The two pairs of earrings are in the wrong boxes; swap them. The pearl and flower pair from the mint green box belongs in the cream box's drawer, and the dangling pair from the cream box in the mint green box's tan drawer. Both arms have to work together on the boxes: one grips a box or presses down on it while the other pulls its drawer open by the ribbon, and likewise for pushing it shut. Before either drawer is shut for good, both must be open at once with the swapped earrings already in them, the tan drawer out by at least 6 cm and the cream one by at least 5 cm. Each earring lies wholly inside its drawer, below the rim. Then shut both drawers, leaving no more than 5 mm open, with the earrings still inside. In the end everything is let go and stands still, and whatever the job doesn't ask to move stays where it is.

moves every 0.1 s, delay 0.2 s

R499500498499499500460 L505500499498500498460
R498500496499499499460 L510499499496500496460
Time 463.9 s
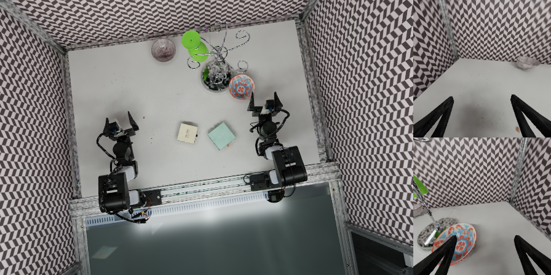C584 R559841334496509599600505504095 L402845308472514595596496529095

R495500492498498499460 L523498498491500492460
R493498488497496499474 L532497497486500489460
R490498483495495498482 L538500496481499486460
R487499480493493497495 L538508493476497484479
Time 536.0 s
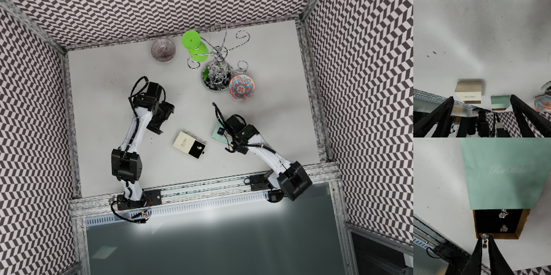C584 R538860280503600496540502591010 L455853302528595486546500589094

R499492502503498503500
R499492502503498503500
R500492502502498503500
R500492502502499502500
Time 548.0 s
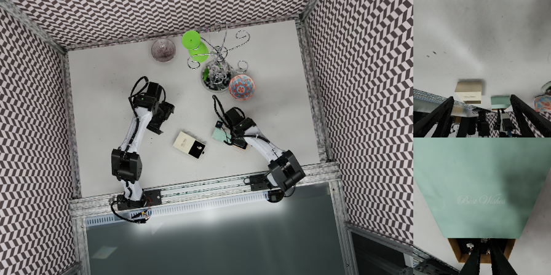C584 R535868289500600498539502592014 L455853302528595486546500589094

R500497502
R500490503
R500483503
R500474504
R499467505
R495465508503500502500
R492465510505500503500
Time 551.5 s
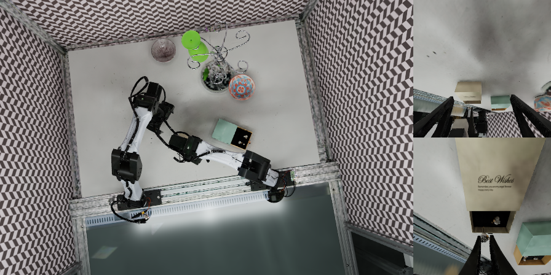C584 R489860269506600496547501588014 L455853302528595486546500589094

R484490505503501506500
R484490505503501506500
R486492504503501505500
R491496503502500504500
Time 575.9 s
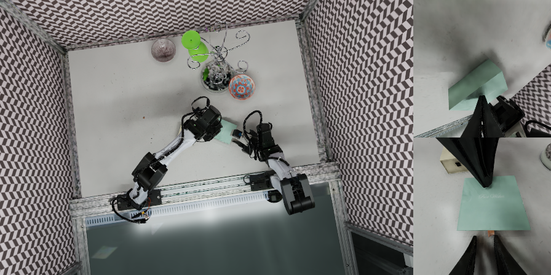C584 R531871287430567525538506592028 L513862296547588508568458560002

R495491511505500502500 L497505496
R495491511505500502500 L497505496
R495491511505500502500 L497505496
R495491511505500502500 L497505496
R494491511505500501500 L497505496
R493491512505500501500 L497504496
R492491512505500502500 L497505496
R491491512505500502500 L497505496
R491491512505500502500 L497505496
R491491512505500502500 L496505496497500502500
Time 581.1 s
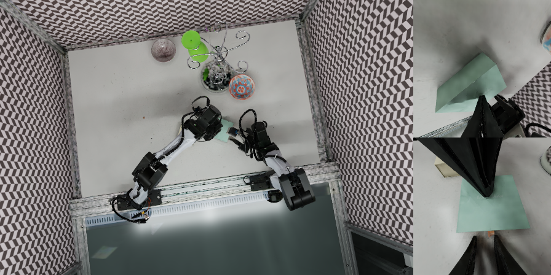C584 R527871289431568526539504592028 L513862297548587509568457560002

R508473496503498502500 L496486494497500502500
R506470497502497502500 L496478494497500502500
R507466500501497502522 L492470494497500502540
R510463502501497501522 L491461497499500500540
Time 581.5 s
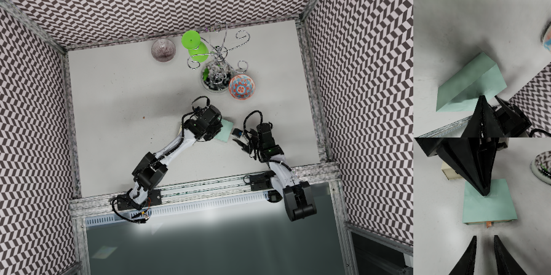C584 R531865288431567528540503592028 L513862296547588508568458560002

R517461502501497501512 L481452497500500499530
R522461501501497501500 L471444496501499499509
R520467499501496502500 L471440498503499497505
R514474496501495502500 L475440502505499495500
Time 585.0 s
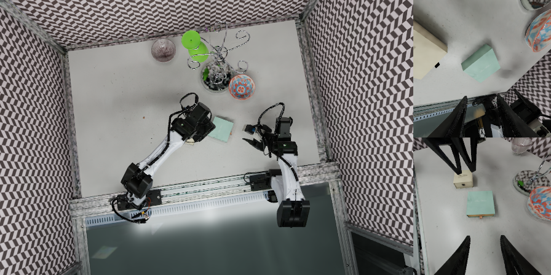C584 R540847290429565527537503593049 L502843293546589505569460560049

hold
hold
hold
hold
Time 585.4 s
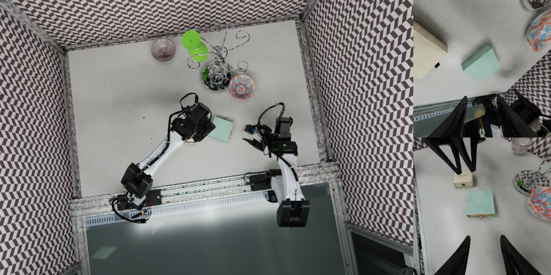C584 R540847290429565527537503593049 L502843293546589505569460560049

hold
hold
hold
hold
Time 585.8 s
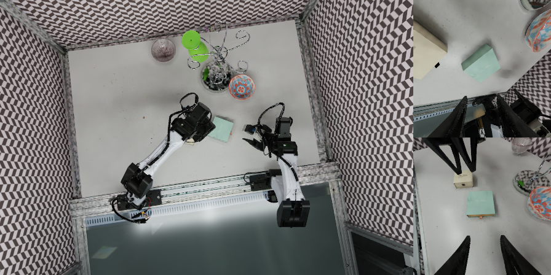C584 R540847290429565527537503593049 L502843293546589505569460560049

done
